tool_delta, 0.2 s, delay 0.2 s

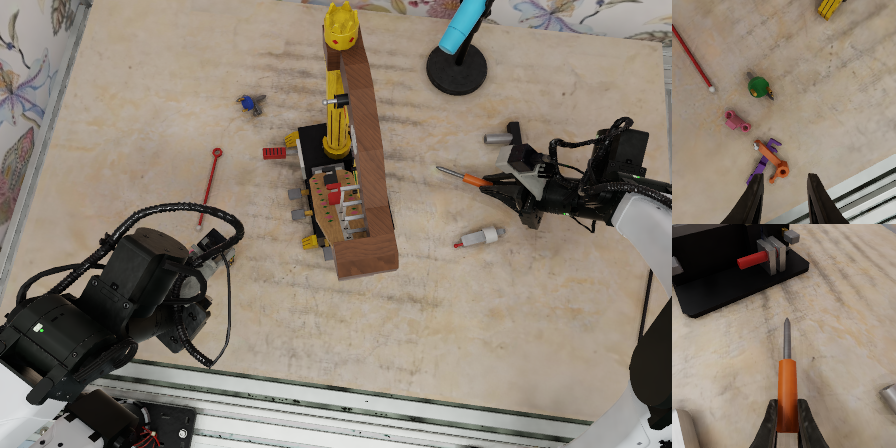R 248 721 254, -77 54 34, 40 0 92, 14. L -198 643 66, 18 95 26, 75 4 -66, 31. Camera 764, -1 97 25, 100 1 0

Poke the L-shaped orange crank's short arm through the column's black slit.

R500500500500500500486 L451500521510484502499
